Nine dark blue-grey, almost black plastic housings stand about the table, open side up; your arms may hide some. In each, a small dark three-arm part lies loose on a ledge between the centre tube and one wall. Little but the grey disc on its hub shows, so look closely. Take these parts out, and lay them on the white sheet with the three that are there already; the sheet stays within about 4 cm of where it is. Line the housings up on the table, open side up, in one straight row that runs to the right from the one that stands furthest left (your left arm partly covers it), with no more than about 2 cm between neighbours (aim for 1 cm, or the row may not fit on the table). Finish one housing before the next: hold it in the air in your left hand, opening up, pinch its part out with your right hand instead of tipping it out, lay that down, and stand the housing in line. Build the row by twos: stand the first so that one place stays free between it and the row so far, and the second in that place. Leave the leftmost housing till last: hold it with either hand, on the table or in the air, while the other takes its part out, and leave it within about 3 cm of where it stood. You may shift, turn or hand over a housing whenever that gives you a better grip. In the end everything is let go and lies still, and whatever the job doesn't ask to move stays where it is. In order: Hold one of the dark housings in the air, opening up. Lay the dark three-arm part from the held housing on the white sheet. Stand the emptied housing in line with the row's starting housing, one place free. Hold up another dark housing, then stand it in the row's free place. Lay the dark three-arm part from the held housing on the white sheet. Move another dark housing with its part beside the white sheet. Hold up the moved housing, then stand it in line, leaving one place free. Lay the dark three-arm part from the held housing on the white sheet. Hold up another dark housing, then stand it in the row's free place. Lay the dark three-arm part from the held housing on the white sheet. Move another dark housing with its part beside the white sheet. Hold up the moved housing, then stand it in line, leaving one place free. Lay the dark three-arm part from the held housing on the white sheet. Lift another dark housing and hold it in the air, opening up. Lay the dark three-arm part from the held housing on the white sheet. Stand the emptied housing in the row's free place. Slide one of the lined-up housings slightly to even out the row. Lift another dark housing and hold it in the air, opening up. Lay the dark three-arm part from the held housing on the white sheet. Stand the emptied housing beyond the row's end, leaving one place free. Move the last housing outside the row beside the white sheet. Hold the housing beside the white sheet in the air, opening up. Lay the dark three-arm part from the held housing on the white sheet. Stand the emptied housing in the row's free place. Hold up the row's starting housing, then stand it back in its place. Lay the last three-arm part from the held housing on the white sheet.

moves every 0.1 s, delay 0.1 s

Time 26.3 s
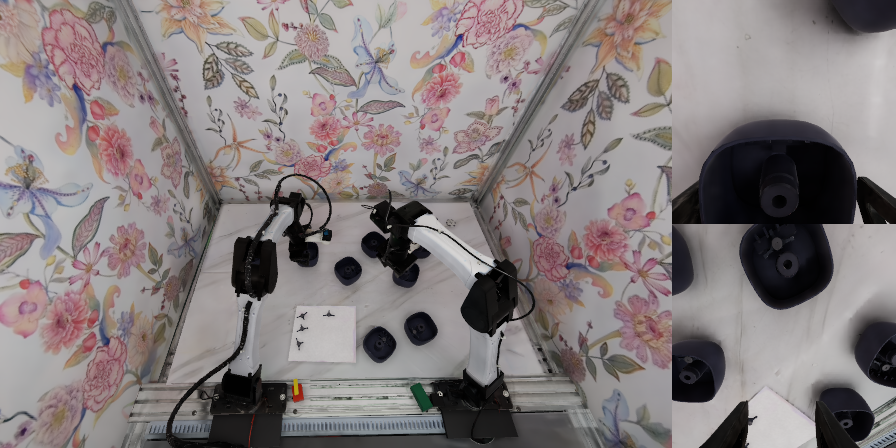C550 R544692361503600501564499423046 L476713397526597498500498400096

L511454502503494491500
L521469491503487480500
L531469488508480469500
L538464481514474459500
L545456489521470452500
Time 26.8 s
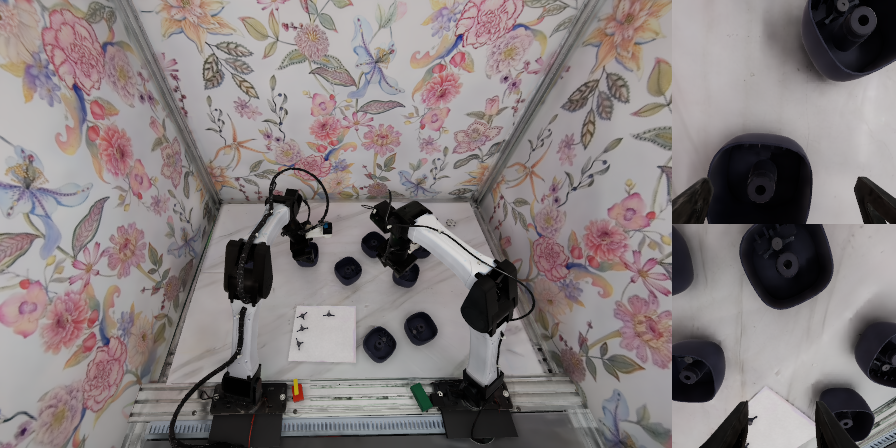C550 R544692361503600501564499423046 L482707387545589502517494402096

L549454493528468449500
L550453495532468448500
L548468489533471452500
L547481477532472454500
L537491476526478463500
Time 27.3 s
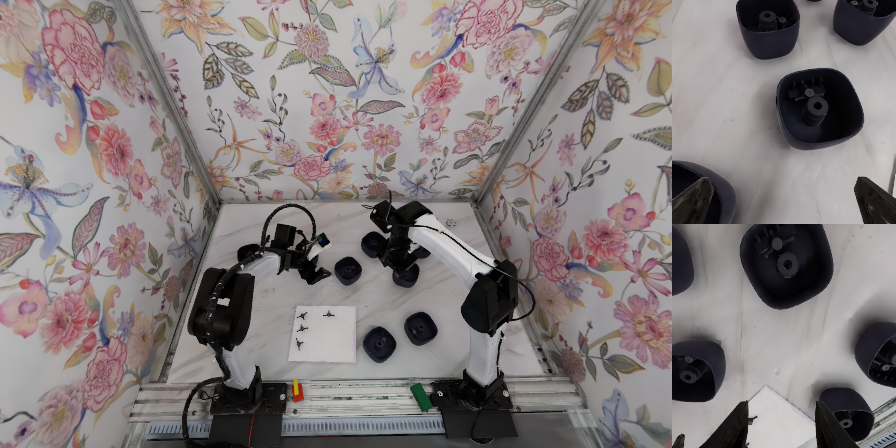C550 R544692361503600501564499423046 L493708376570562535547497412096

L528497476520482471500
L518487487518485478500
L511475502517488483500
L506466519517490488500
L502466524515492492500
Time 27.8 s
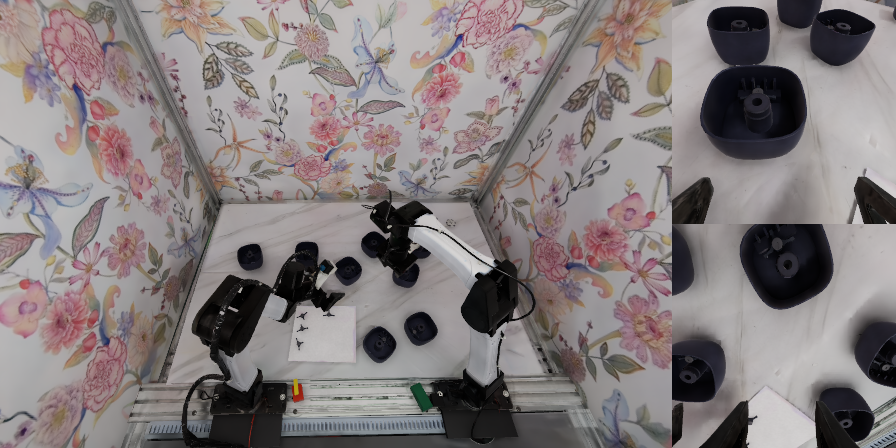C550 R544692361503600501564499423046 L501714366576544548555494417096

L501476518511494495500
L500483513508496497500
L500486511507496498500
L500489509506497498500
L500491507504498499500
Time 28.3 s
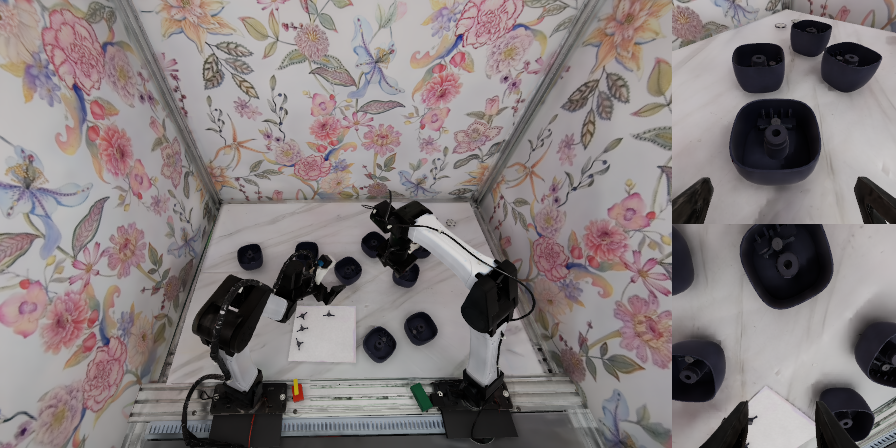C550 R544692361503600501564499423046 L501709369575538554559498419096

L500495504
L501498502
L501498501
L501498501
hold
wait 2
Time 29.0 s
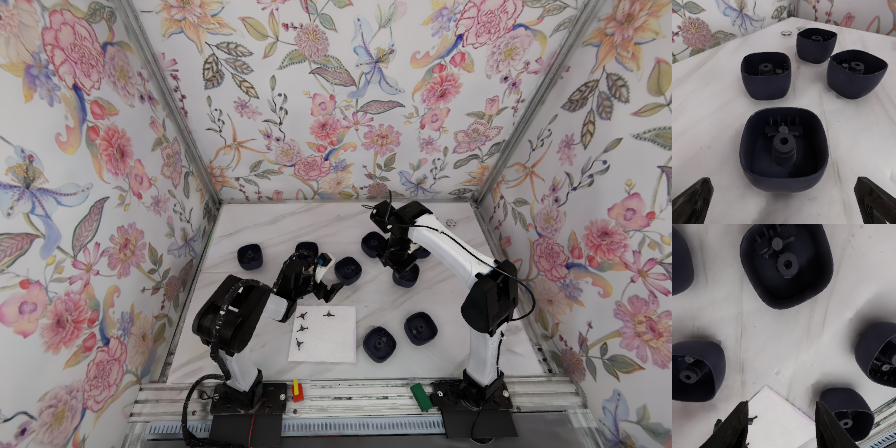C550 R544692361503600501564499423046 L500708370575536556560500420096

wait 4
L501501500500500500500
L502502501500499499500
L508507506
L512513511
L517519515
L519521516
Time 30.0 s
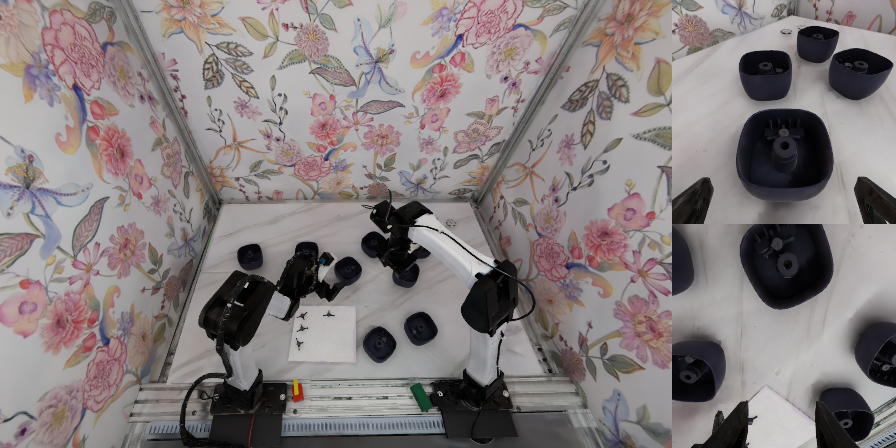C550 R544692361503600501564499423046 L504712373575537555559499419096

L515516514
L511511511502498499500
L504503507502498499500
L502499505
L500499503
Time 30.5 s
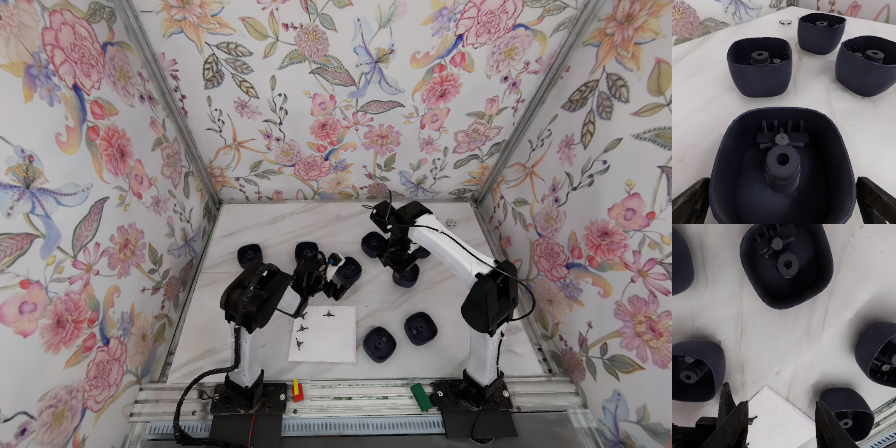C550 R544692361503600501564499423046 L508717376575537555559499420096

L500500502
hold
hold
hold
L500502501
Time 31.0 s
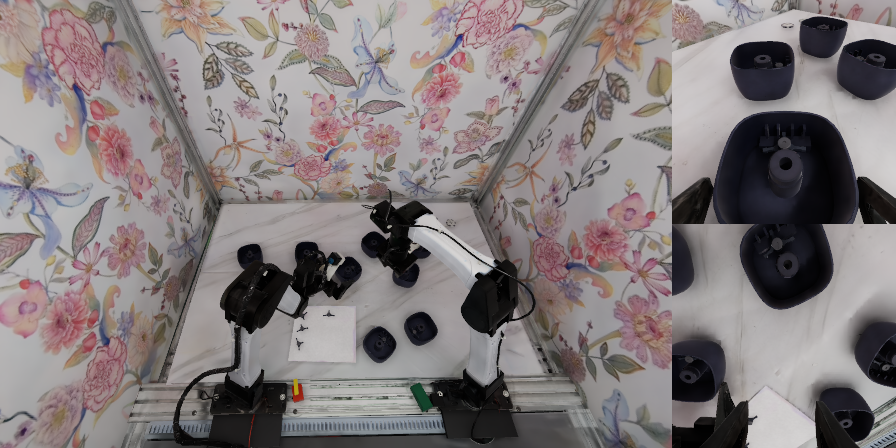C550 R544692361503600501564499423046 L508716376575536556560499420096

L499502500500500500492
L500501500500500500492
L500500500500500500484
L500500500500500500484
L499501500500500500486
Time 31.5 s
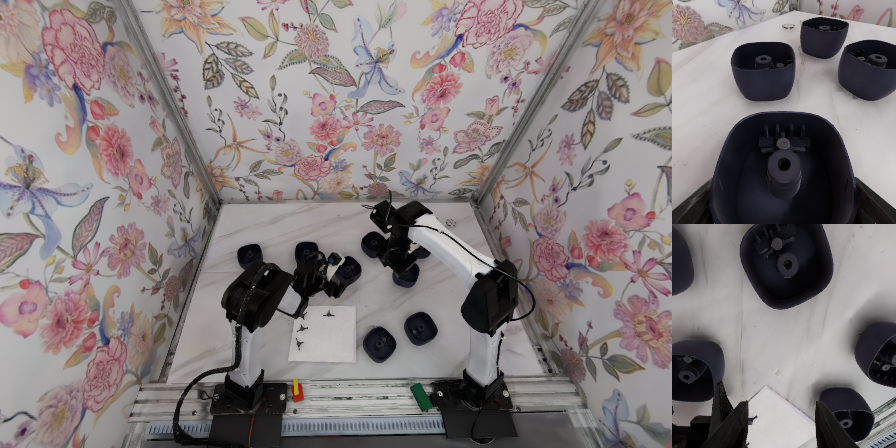C550 R544692361503600501564499423046 L508717377575536556560500420083

L499502499499500501487
L499500498498500501492
L498498498497500502492
L498482496497498502492
L499466493497497502490
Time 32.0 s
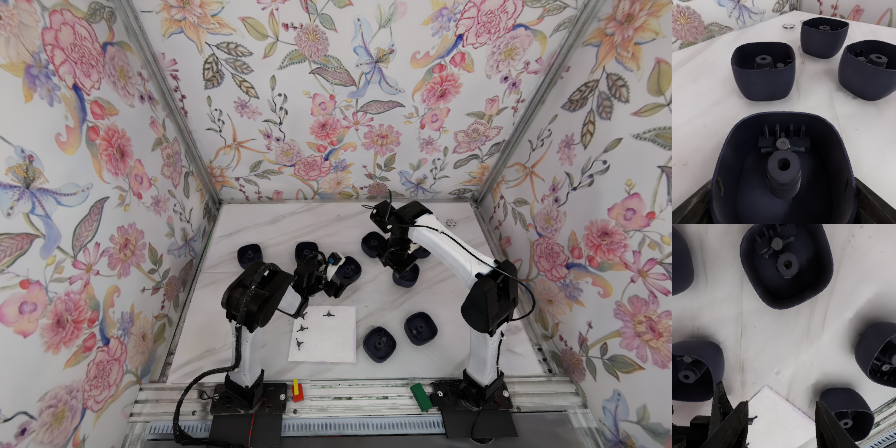C550 R544692361503600501564499423046 L508716376574537556561499421083

L508453478499495501490
L517449464501493500490
L526468442499493500490
R501500499499500499500 L528489430497491501490
R496495495499501499500 L522504437496491502490
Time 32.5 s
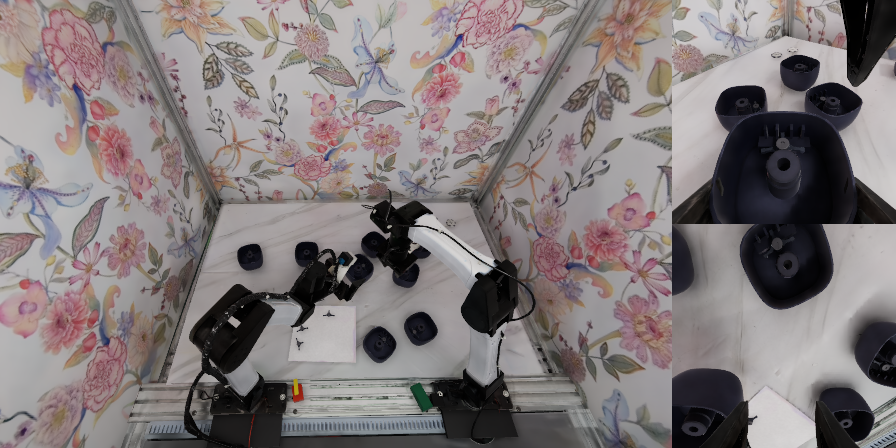C550 R544692361503600501564499423046 L520698359575533558561501421083

R491490492 L515507451497492502490
R477491481500502500500 L502501477499492501490
R464495472 L494497494500492500490
R468504472500501500500 L491495502501494500490
R478508477499501499500 L492496501501496500490
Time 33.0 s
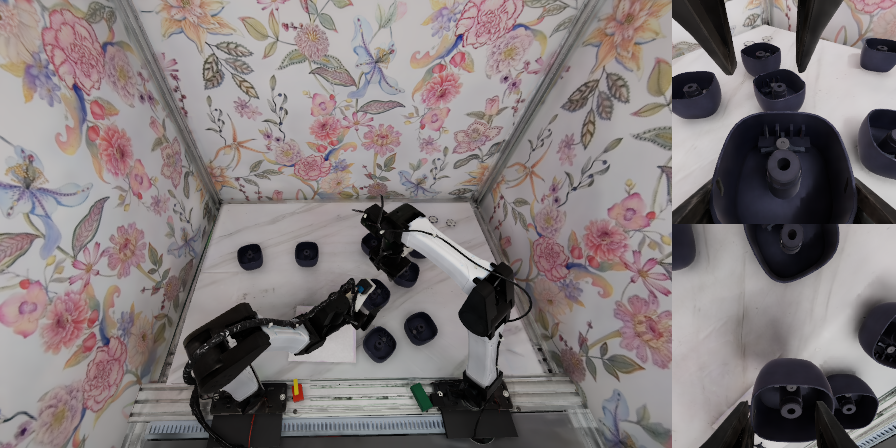C550 R534691354503600502566499425046 L526700345572537559563501423083

R492507489 L493496500
R498503497 L494496499
L494496499
L495496499
L496497499
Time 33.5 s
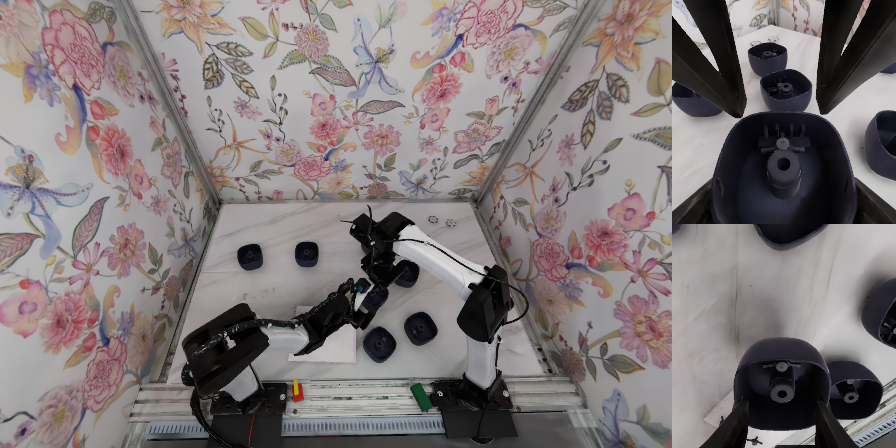C550 R532692351503600501565498424046 L525700346571537560565501424083

L498499499
L498501500
hold
hold
hold
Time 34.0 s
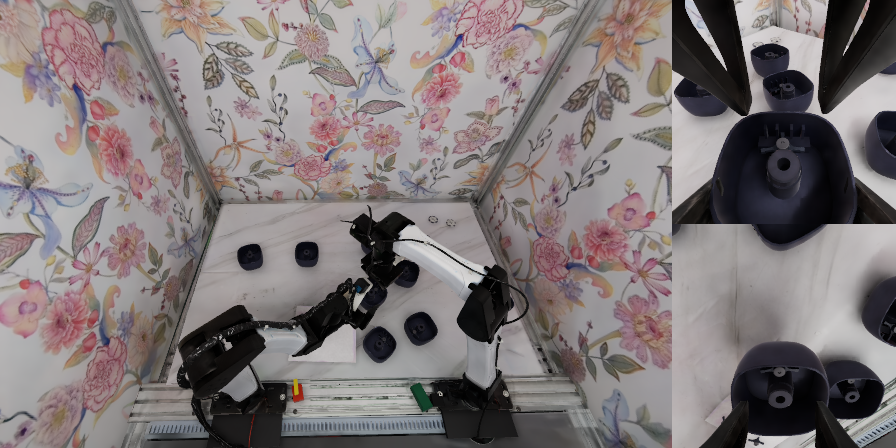C550 R532692351503600501564498423046 L525699345570537561565501424083

hold
R495502501502499503500
R491504502504498505500
R489510500505498507500
R486515500506497508500
R488519499504497506500
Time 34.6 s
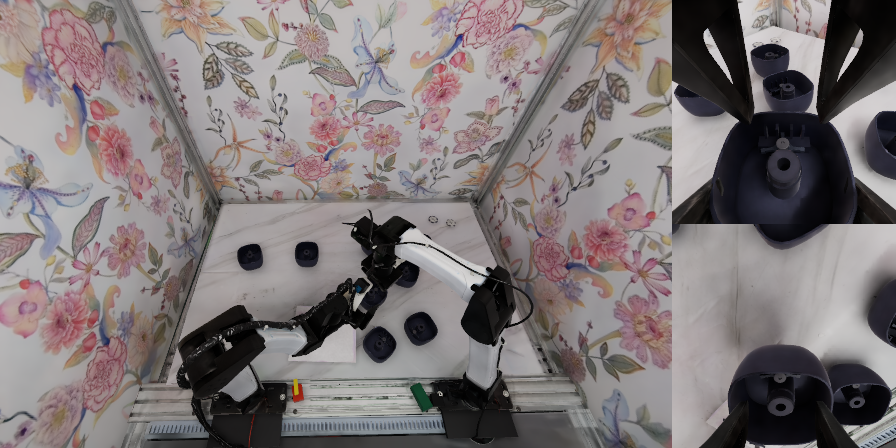C550 R532696350501600503564502424046 L525699345570537561565501424083

R489521500503498505500
R491515502502498504500
R493509501501499503500
R493502502502499502500
R495500501
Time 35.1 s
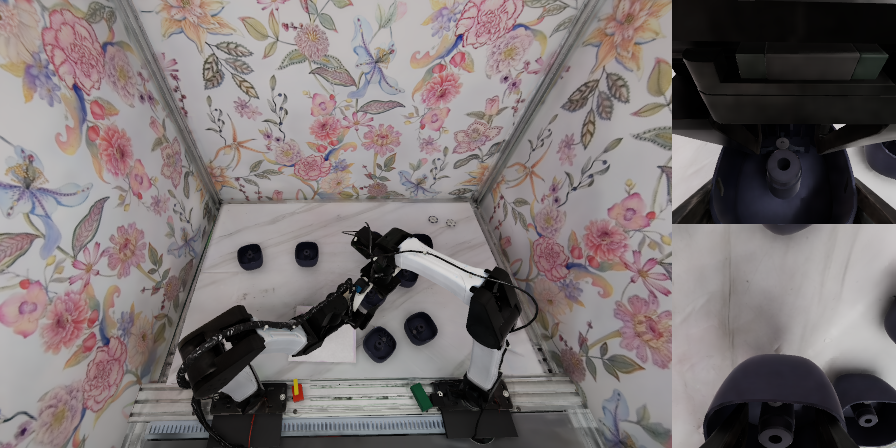C550 R531702350499600504565504424046 L525699345570537561565501424083

R496500500
R496500499
R496499499
R497499499
R498499499
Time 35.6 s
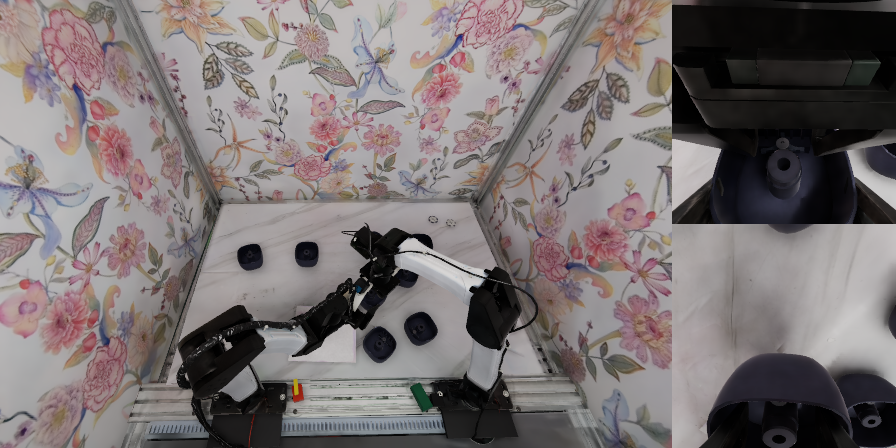C550 R530702350498600505565505424046 L525699345570537561565501424083

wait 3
R499502500499500500500
R499504500
R499509500498500498500
R499513500496500497500
R499513500496500497500
R499513500496500497500
R499512500497500498500
R499510500497500498500
